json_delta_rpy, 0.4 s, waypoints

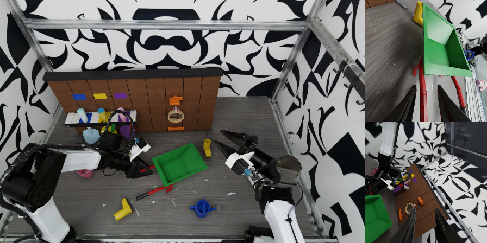R 241 -182 339, 51 84 16, 40 -40 82, 37. L 281 63 57, 2 -84 -55, -79 -35 51, 42. Camera -127 -58 870, 63 -2 -78, 0 -100 2

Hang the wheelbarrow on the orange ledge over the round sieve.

{"right": {"position": {"x": -0.2, "y": 0.2, "z": 0.0}, "rotation": {"roll": 0.0, "pitch": -0.3, "yaw": -0.1}, "grip": 0.40}, "left": {"position": {"x": 2.3, "y": 0.3, "z": -0.8}, "rotation": {"roll": 0.6, "pitch": -0.3, "yaw": 0.5}, "grip": 0.39}}
